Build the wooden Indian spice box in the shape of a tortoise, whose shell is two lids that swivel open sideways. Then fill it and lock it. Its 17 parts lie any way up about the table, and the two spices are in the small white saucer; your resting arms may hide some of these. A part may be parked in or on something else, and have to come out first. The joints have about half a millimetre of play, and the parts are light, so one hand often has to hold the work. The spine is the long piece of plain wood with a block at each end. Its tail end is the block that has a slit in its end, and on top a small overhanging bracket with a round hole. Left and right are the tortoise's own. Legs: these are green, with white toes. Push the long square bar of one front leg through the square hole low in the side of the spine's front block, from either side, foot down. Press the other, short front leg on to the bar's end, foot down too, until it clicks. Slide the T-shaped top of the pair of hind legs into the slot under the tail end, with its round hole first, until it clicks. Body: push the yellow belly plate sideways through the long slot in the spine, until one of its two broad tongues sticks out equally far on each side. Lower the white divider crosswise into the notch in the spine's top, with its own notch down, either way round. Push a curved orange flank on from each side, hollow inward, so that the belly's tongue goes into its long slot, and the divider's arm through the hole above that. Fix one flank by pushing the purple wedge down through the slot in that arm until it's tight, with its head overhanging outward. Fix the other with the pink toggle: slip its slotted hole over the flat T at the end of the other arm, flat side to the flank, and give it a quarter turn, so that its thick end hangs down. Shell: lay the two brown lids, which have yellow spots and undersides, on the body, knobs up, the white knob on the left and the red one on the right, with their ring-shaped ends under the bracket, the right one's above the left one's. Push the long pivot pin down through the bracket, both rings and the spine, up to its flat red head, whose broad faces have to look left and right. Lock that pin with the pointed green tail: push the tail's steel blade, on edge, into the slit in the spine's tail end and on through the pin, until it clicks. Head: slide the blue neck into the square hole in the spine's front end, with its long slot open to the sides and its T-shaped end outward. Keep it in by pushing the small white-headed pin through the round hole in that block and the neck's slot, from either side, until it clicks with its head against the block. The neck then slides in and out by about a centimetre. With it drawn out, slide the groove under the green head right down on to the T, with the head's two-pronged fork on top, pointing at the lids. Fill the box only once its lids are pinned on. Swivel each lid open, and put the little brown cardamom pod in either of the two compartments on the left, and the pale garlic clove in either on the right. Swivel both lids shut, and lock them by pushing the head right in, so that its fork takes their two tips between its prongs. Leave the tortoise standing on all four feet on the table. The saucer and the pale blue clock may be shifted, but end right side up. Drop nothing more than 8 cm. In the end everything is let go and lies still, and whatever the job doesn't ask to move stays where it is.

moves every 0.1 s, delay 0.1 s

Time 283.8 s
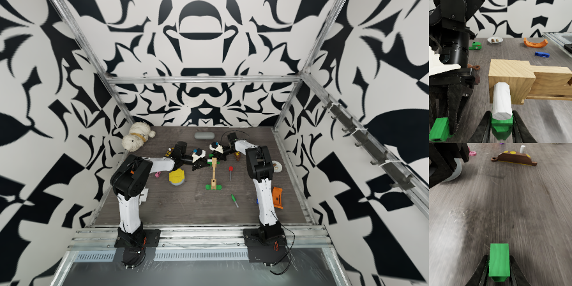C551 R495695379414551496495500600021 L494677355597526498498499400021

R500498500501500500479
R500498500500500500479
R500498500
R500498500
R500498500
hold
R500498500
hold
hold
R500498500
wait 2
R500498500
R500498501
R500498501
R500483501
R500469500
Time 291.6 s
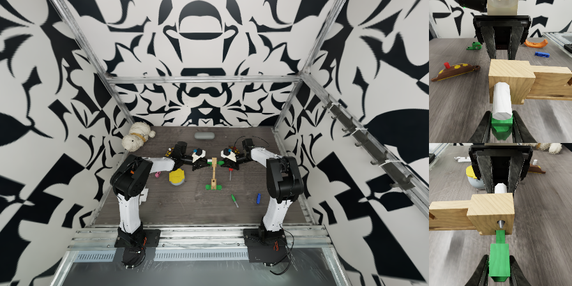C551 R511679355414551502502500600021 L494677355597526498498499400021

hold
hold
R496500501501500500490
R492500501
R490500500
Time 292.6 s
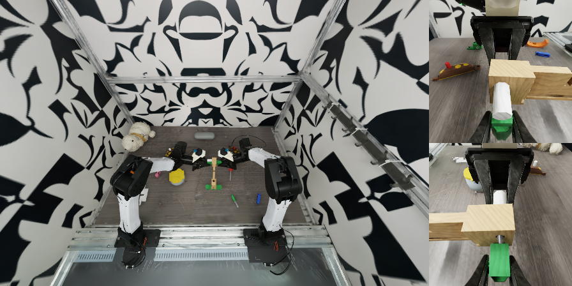C551 R507679356414552502502499600021 L494677356596526499499499400021

R494500499
R495500498
R496500497
R496500497
R496500497
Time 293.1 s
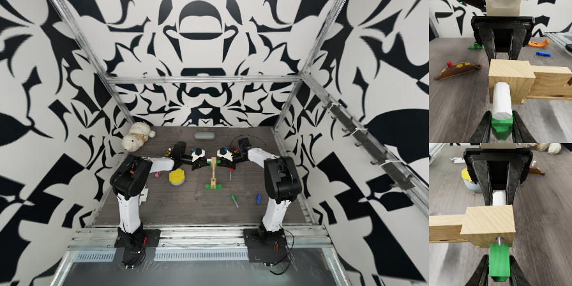C551 R507679356414552503503500600021 L493677356596526499499499400021

R496499497
R497499497
R497498498 L502499500
R497498498 L502498500
R497498498 L502498500
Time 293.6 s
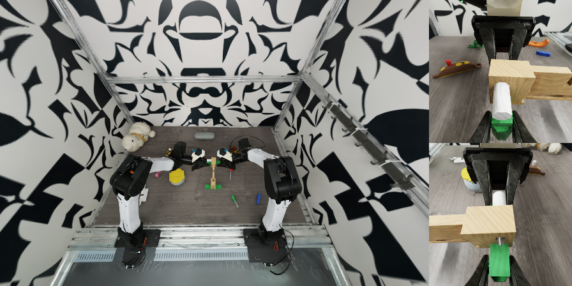C551 R506679356414551503503499600021 L493678356596527499500498400021

R497498498 L502498500
R498498498 L502498500
R498498498 L502498500
R498498498 L502498500
R498498498 L502498500
R498498498 L502498500
R498498498 L502498500
R503498499 L502498500
R508498499 L502498500
R507498499 L502498500501501500522
R507498499 L502498500501501500522
R506498500 L501499501501501500519
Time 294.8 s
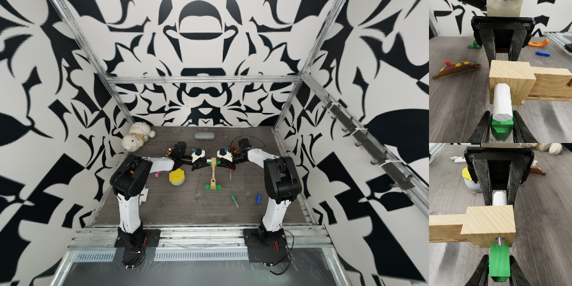C551 R506679355414552502501498600021 L495676355597525496496500400041

R509497503 L494504504
R509497504 L493505505499497502500
R509497504 L494505505499497502500
R508496504 L484502504499498502500
R506496504 L472499504499498502500
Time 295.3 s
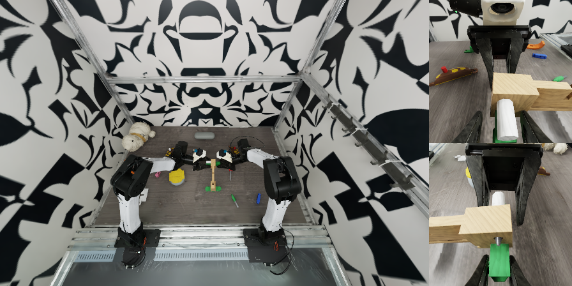C551 R506680354415552501500499600021 L495676355597525496496500400042

R505496504 L463495503
R502495503 L460490499
R499496502 L473493494
R498497501 L486499490497502501500
R498502502500503501490 L495504489496502501500
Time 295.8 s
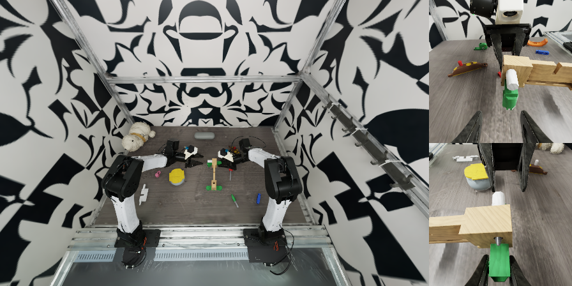C551 R507679355414551502502499600021 L483673358597526500499503400042

R497506503500507501490 L497504491496501501500
R497514505499513500490 L498503492496501500500
R497519506498518500490 L498503493496501500500
R497518512500522499490 L498503493497500500500
R496517517502525499490 L499503494
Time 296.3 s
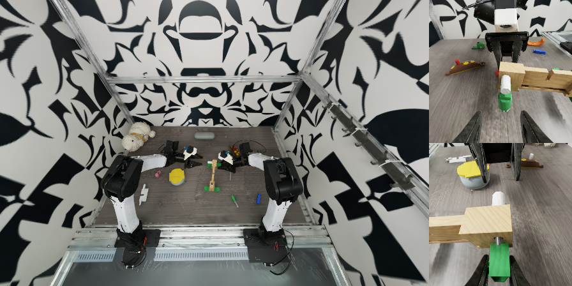C551 R507686354414551509514505599021 L482674357597526498498500400042

R496512521503527498490 L500501497
R497508523504528499490
R497499525505528499490 L500498502
R498493525505527499490 L500498502
R500492523506522499490 L500498502
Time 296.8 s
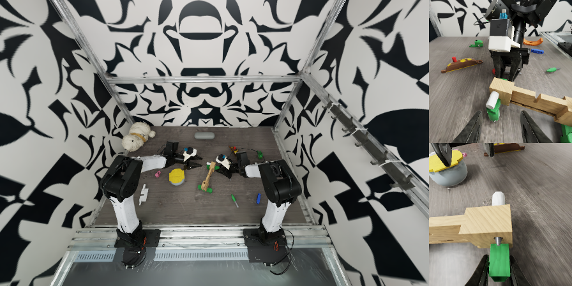C551 R505694354420554527538510592021 L482675355596526498498499400042

R502494521507517500490 L501498501
R504498518507514500490 L501499501
R504501514506510499490
R503504511505508499490
R503507510505507499490
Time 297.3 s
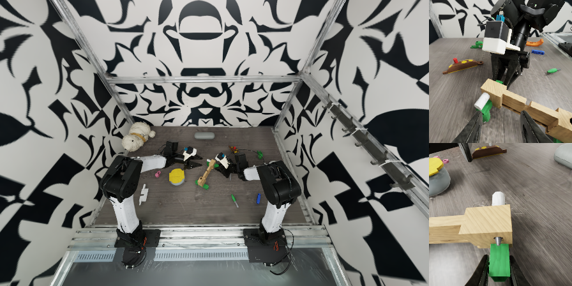C551 R504693358423553537547508588021 L482674356597526498498499400042

R503511508504506498490
R503511507503506498490
R503508507503506498490
R503506506504505498490
R503506506504505498490
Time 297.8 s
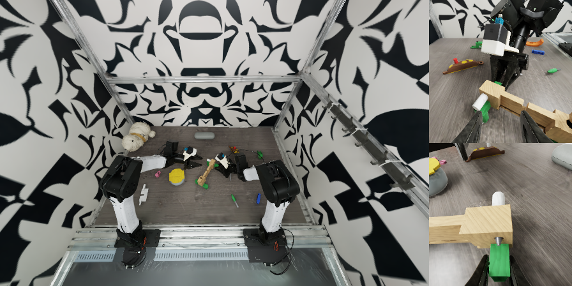C551 R504694358423552538548508588021 L482674356597526498498499400042

R503507506503505498490
R503507506503505497490
R504506506503505497490
R503503505503504498490
R503502504502503498522
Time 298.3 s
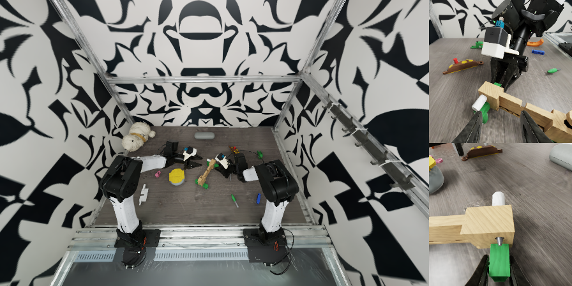C551 R504695359425552540550505586021 L482674356597526498498499400042

R503502503501502499521
R502502502500502499519
R502502499
R501503498
R501503497
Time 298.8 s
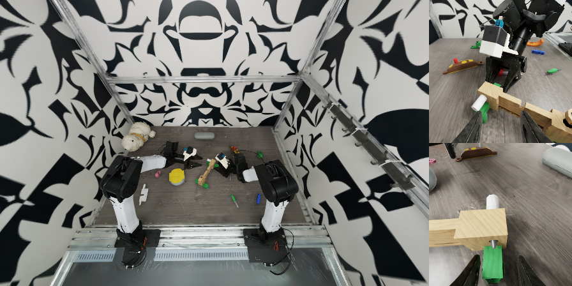C551 R505695361426551544552503585042 L482674356597526498498499400042

R500503497
R500503497
R500503497
R500502497
R500502498
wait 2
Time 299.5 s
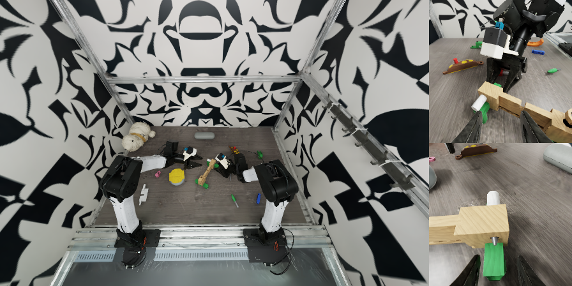C551 R505695360427552543552504585042 L482674356597526498498500400042

R511493494 L495494500497499503500
R522485489 L490487500495497505500
R527476487504496499500 L495475498491494509500
R529464492511493499500 L501464498489491511500
R517466500518488497500 L504467496486488513540
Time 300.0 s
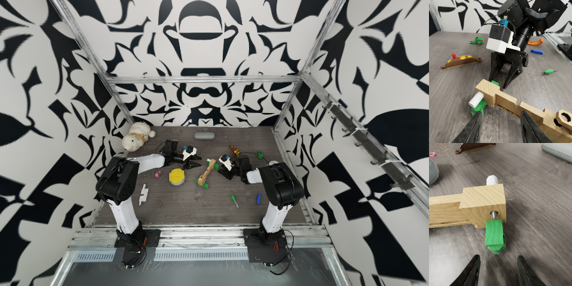C551 R513692357427554543553504584042 L481669355595532501503493400042

R508476502520485496500 L505477492483486515540
R501483506521483494500 L504492489480484516531
R500482511524482494500 L501500489479483517511
R501480516526483494500 L498504491481481517506
R502482516526484494500 L496503492483481516500
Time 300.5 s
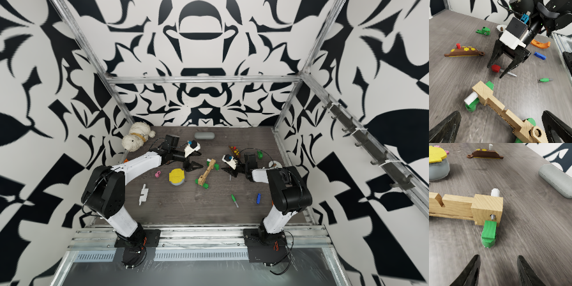C551 R516687359424549542540485590042 L483663351588547507519479404091

R502484514525484494480 L494503492485480516500
R502483515526484494480 L493504491486479515500
R503482515527484494489 L491506491487478515500
R503483514527485494500 L489508490487477515500
R503483514527485494500 L485512489487476516500
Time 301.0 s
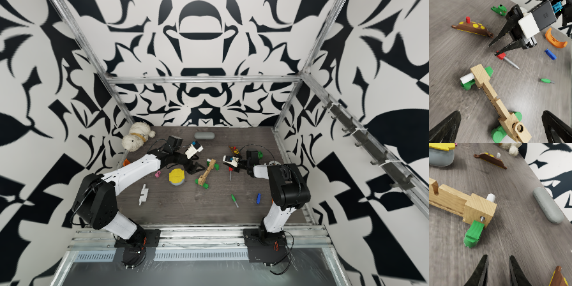C551 R517684364421544542524458588023 L482663346575564517544470415091

R503483514527485494500 L483514488488475516500
R504482515528486494500 L480514488490475515500
R505482514528486494500 L478513489491474515500
R506483513527486494500 L477511490493474514500
R506482514528487494500 L476510491495473514500
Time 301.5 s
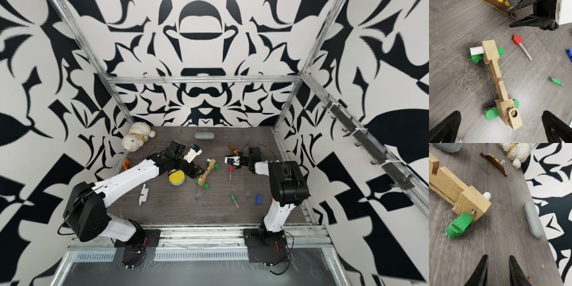C551 R519681368417538541507434575023 L478666341557578526569471434091

R506483513527487494500 L474510490496473514500
R506485511527487494500 L472508491498472514500
R506486510525488495500 L470507492500471513500
R506487509523490495500 L468507492501471513500
R503489506517492497500 L466506493503471512500
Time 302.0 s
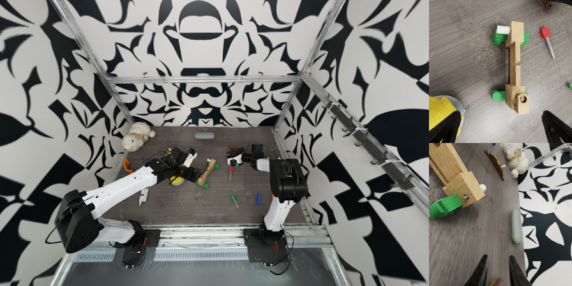C551 R522677373414532541493415552023 L470668335534586539590482460091

R502490504512494498500 L466505494505471511500
R501491503508496500500 L465505494508471511500
R501492503506497500500 L465504495509471510500
R501492503504498500500 L465505496511472509500
R501493504504498500500 L464506498513472508500
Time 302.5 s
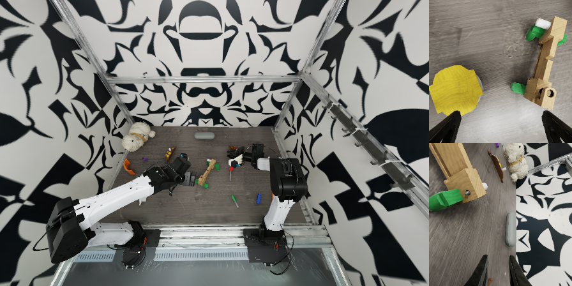C551 R522676373413530539489411544023 L461671331511585552599494488091

R501494503503499500500 L466512498514474507500
R501497501 L471515500515478506500
L477514503515481504500
L483507506513485502500
L488503509512488500500
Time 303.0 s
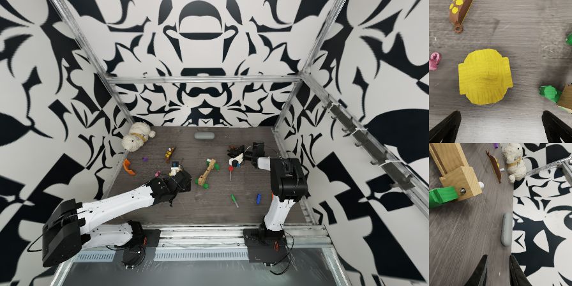C551 R522675374413529539489410542023 L451679328492579561599502510091

L490502509510491500500
L490504507508492501500
L491504506507494502500
L491504507507494502500
L491505506506494502500
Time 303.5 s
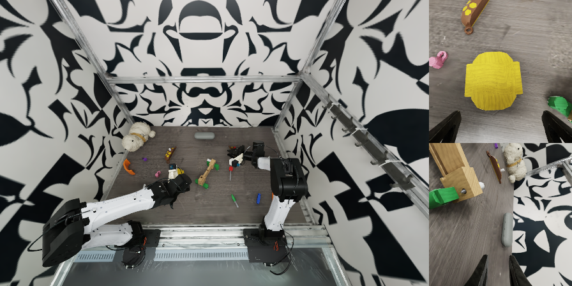C551 R522675374413529539489410542023 L449681329489574566599499517091

L491506506506494503500
L492504505505495503500
L493504504504496503500
L494503504503497503500
L495502503502497504500
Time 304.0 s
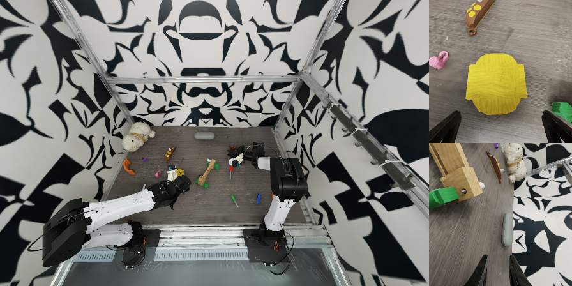C551 R522675374413529539489410542023 L448682330488572568598498519091

L495502503502497504500
L495502502502498504500
L495501502501498503500
L497500502
L498501501
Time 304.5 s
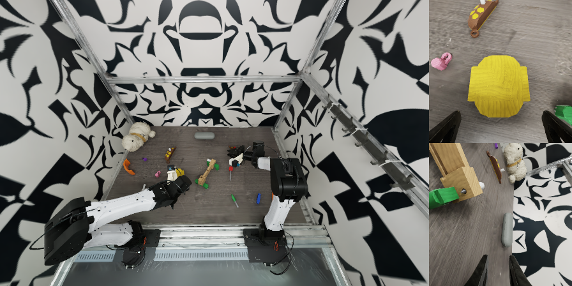C551 R522675374413529539489410542023 L447682330486571569598500521091

hold
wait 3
L499502503
L498505506
L498507508
L498507506
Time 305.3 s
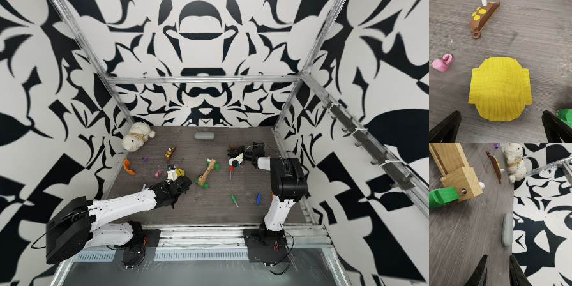C551 R522675374413529539489410542023 L447683332484570570597500523091

L499507505
L500507505
L499509506498503500500
L499511506498503500500
L500509504498503499500
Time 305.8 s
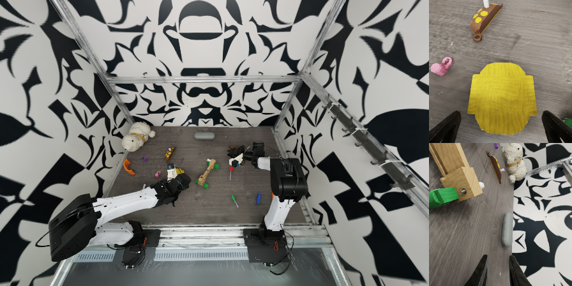C551 R522675374413529539489410542023 L445684334483569570597500523091

L502507502498503499500
L503505501498503499500
L503504500498503499500
L502504499497503499500
L502504499497503499500
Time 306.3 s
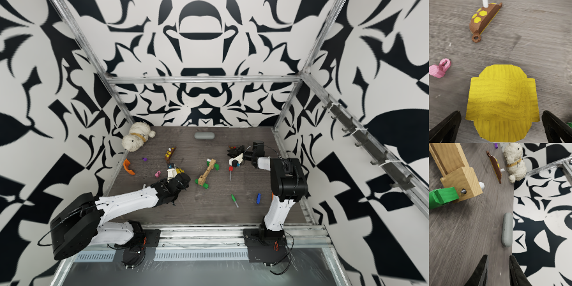C551 R522675374413529539489410542023 L445685335484569570597500523091

L502504499498502500500
L501503499
L501502499
hold
hold
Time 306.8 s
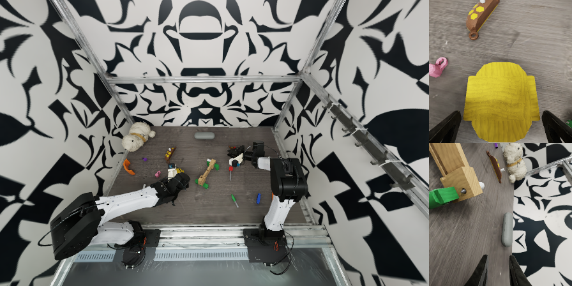C551 R522675374413529539489410542023 L446686335485571569598500521091

hold
L500500501
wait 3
L500500502
L499500503
L499501503
L499501503
L499502503
L499502503
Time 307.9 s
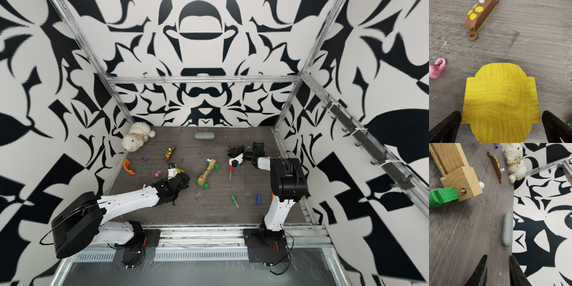C551 R522675374413529539489410542023 L446687336485571569598501520091

L499502503
L499503503
L499503503
L499503503
L499502502
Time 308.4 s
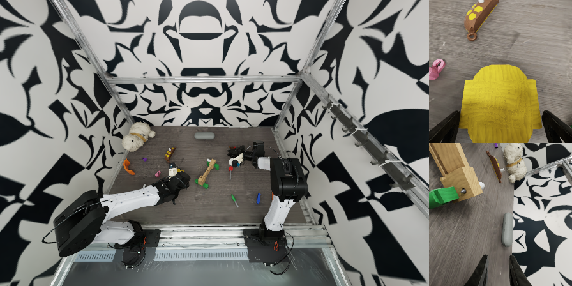C551 R522675374413529539489410542023 L446688337485571569598501521091

L499501501
hold
hold
hold
hold
hold
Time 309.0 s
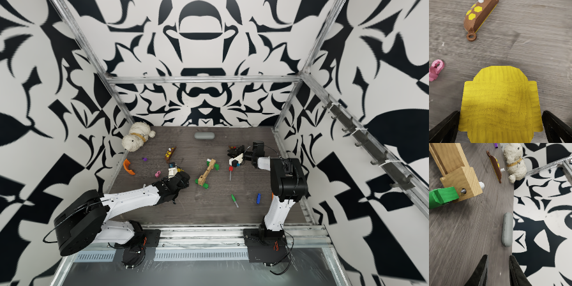C551 R522675374413529539489410542022 L445688337485571569598500521091

hold
L499500500500500500460
L499500500500500500460
L500500500500500500460
L500500500500500500460
L500500500500500500460
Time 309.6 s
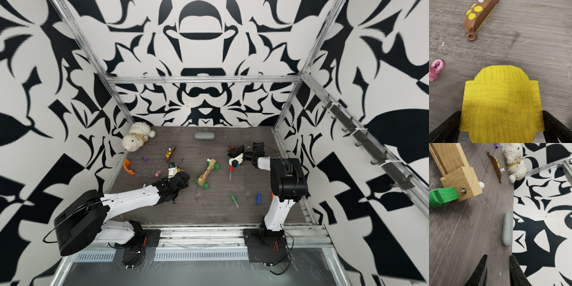C551 R522675374413529539489410542022 L445688337485571569598500521086

hold
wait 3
R491503504500500500512 L500487499
R481505508500499500512 L500473499
R475507512500500501506 L511469508497504499490
R471512513 L525467518494508497490
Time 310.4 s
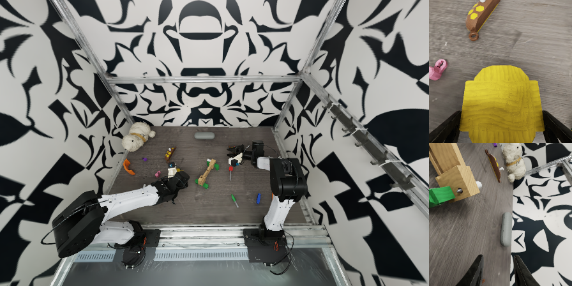C551 R520674375413529540489410541034 L445686337485572568598501520086

R478517511 L527476518493509498490
R488515508 L530489517490512499490
R496510506 L531499516488514501490
R498508504 L530500517489513500490
R498509503 L534497520489515498490
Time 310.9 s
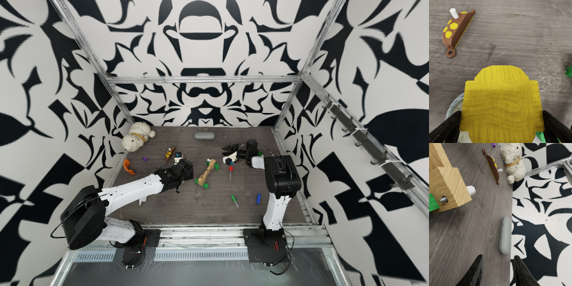C551 R514675378413528540490410541034 L456679345495577563600499510086

R498510502 L536495521489516497490
R498510502 L532495519491515497490
R498509501 L534497520491516496490
R498506500 L535499519490518496490
R498502500 L531498518492515496490
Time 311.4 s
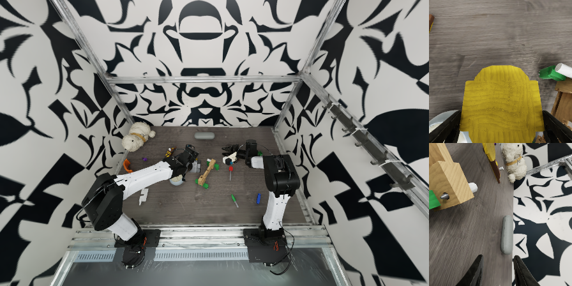C551 R514677378413529540490410542034 L467678354507584554600496493086

L532498519492517494490
L534498519492518494490
L530497517494516494490
L531499519494518493490
L533500519493520492490
